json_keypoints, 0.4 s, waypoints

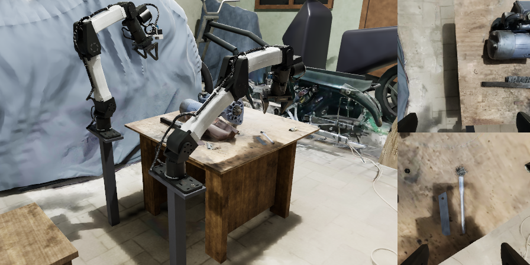R 505 -244 131, 15 27 -95, 86 -50 0, 70. L 280 326 304, 48 -1 -88, 2 -100 2, 94. Camera -527 -1066 509, 58 74 -35, 78 -62 0
{"right": {"points": [486.2, -276.8, 244.7, 465.8, -221.5, 130.9, 543.5, -266.9, 130.6]}, "left": {"points": [222.4, 326.8, 409.2, 281.0, 268.6, 305.1, 278.4, 382.5, 302.4]}}

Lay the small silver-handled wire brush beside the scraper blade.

{"right": {"points": [484.2, -275.7, 250.0, 463.5, -217.5, 137.6, 542.0, -262.2, 136.4]}, "left": {"points": [222.3, 326.8, 409.4, 280.9, 268.6, 305.3, 278.3, 382.5, 302.6]}}
